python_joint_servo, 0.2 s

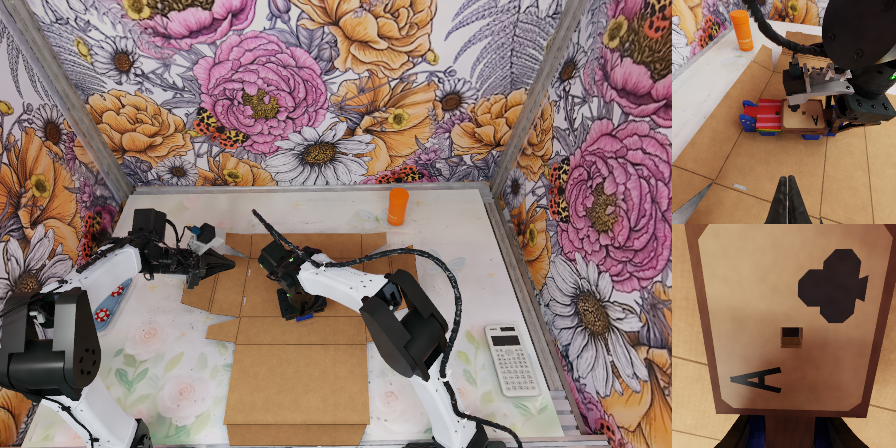R joints 46 123 94 -52 5 31, 320 7 39, 17 5 -98, 25 -97 0, 42. L joints 1 102 69 -35 61 63, 376 167 154, 21 -86 -46, -97 -25 3, 0. Camera -119 -69 897, 63 -1 -77, -2 -100 0
right.servo_j([0.803, 2.154, 1.649, -0.915, 0.087, 0.546])
right.gripper.move(0.042)
left.servo_j([0.025, 1.777, 1.205, -0.610, 1.059, 1.097])
left.gripper.move(0.000)

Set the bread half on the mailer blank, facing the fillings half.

right.servo_j([0.798, 2.159, 1.647, -0.905, 0.107, 0.545])
right.gripper.move(0.032)
left.servo_j([0.024, 1.780, 1.205, -0.613, 1.031, 1.098])
